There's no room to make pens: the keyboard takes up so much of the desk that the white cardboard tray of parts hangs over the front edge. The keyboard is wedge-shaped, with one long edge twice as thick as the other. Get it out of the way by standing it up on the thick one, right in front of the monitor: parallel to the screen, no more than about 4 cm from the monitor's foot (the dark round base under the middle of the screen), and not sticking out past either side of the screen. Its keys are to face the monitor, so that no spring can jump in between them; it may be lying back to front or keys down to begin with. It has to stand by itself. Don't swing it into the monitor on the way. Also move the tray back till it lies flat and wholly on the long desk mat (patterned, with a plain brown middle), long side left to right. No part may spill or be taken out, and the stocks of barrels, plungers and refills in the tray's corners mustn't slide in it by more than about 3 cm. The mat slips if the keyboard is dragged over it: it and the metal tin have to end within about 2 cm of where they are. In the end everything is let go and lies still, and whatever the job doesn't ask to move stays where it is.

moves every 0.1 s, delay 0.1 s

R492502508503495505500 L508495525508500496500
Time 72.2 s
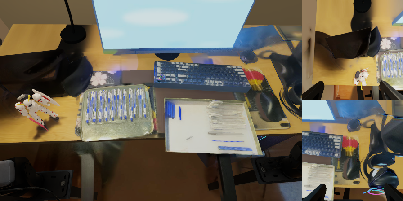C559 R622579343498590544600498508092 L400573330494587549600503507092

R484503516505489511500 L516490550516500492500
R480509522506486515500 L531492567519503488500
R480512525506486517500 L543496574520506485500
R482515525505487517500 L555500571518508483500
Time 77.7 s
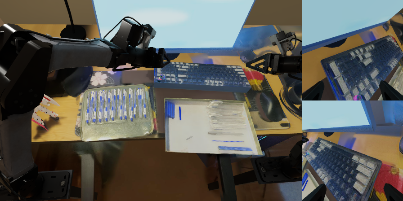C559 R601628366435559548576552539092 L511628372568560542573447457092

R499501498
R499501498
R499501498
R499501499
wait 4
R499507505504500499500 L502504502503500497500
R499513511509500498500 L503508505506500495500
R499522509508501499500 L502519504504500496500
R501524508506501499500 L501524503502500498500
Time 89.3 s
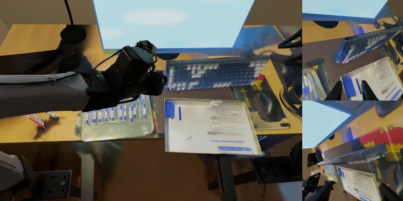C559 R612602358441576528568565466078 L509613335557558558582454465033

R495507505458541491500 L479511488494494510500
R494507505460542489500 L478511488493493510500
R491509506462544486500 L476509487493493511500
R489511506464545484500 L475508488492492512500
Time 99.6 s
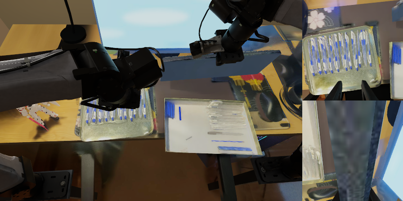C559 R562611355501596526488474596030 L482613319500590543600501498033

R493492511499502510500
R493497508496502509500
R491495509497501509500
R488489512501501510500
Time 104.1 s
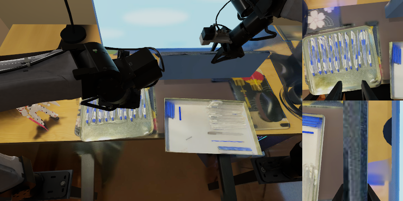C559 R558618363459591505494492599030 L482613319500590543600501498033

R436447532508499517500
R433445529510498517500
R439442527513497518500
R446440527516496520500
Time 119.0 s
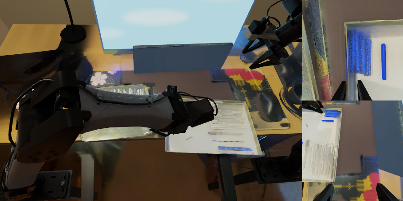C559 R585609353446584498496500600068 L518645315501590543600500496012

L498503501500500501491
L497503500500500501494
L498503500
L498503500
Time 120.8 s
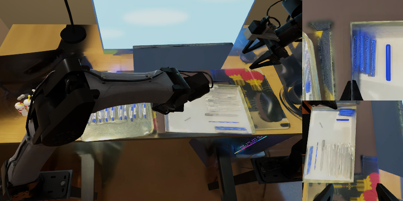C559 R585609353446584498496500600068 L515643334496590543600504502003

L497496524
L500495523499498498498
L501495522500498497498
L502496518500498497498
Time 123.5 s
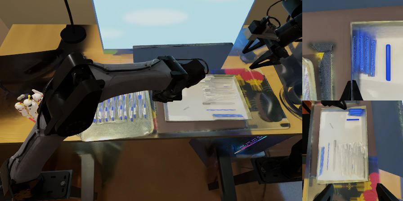C559 R585609353446584498496500600068 L515644342495591542600503506003

L500494502
L500494501501500499531
L501494501501500499531
L500494501501500499520
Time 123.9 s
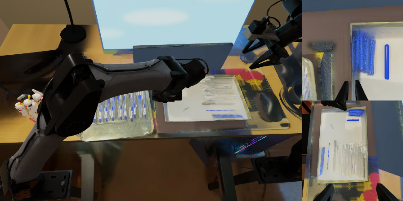C559 R585609353446584498496500600068 L515644342496591542600502506022

L500495502
L500495502
L500495502
L494487498500499502500
L488479495498499505500
L487462494498499505500
L487447494498499505500
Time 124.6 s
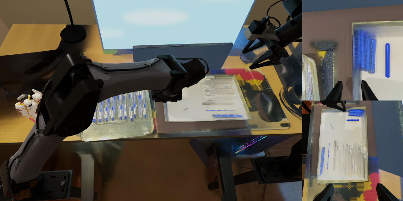C559 R585609353446584498496500600068 L514642341494591540600505505032

L485431490500499502500
L481424485501499500500
L473433476502499499500
L470444471502499498500
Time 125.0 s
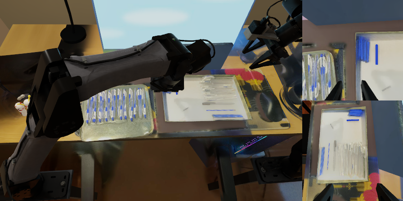C559 R585609353446584498496500600068 L512620339497591542600501506032

L468465469
L469482468499499503500
L481497477499499504500
L489504486499499504500
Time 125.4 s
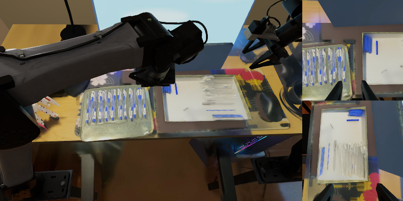C559 R585609353446584498496500600068 L502609332500590544600498505032

L495504493499498504500
L496504495499498503500
L497503496500498503500
L497502496500498503500
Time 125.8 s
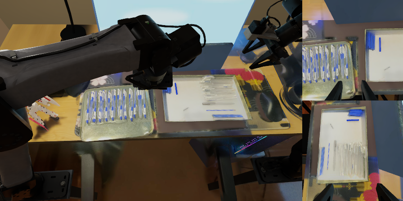C559 R585609353446584498496500600068 L502609331499590543600499505032

L497503496500498503500
L497503496500498503500
L497502496500498503500
L497502496500498503500
L497503496500498503500
L497502496500498503500
L497502496500498503500
L497502496500498503500
L497502496500498503500
L498502496500498503500
L498502497
L499502500
L499501502
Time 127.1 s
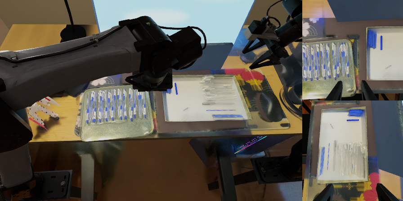C559 R585609353446584498496500600068 L501609329498591542600500506032

L499501502
L499501502
L499501502
L500501502
L500501502
L499501502
L500501502
L500501502
L500501502
L500501502
L500501502
L500501502
L500501503
L500502503
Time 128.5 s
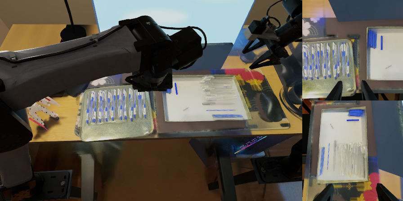C559 R585609353446584498496500600068 L501609329497591542600500506032

L500503502
L500503502
L500503502
L500503502
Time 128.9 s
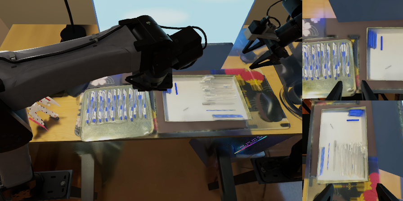C559 R585609353446584498496500600068 L501609329497590542600500506032

done
